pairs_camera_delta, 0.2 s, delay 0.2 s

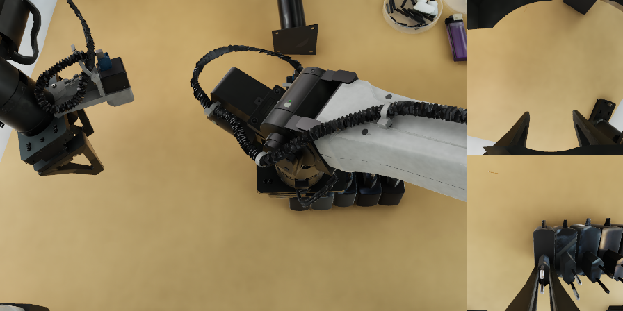R 88 32 674, 12 24 96, 99 -3 -11, 14. L -185 -10 649, 44 42 80, 34 74 -58, 62. Camera 701, -10 -38 -92

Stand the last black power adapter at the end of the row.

R: position x=-1 y=-4 z=-4 rotation rx=+0.5 ry=-0.6 rz=+0.3 grip=+15 | L: position x=+0 y=+0 z=+0 rotation rx=-0.1 ry=+0.0 rz=-0.1 grip=+1
